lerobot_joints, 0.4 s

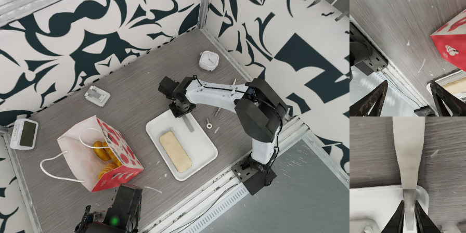R joints 21 116 79 -49 2 25, 359 -175 21, 6 -1 -100, -7 -100 1, 20. L joints -48 68 56 -79 -2 -104, 119 183 138, 1 4 -100, 83 -56 -1, 83. Camera 149 -10 747, 27 -17 -95, -55 -83 -1
{"right_j1.pos": 20.8, "right_j2.pos": 115.9, "right_j3.pos": 78.6, "right_j4.pos": -48.7, "right_j5.pos": 1.6, "right_j6.pos": 24.9, "right_grip.pos": 22, "left_j1.pos": -48.2, "left_j2.pos": 67.9, "left_j3.pos": 56.2, "left_j4.pos": -79.0, "left_j5.pos": -2.4, "left_j6.pos": -104.2, "left_grip.pos": 90}

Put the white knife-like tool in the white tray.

{"right_j1.pos": 23.9, "right_j2.pos": 111.0, "right_j3.pos": 76.8, "right_j4.pos": -54.6, "right_j5.pos": 0.5, "right_j6.pos": 27.2, "right_grip.pos": 9, "left_j1.pos": -48.2, "left_j2.pos": 67.9, "left_j3.pos": 56.2, "left_j4.pos": -79.0, "left_j5.pos": -2.4, "left_j6.pos": -104.2, "left_grip.pos": 91}
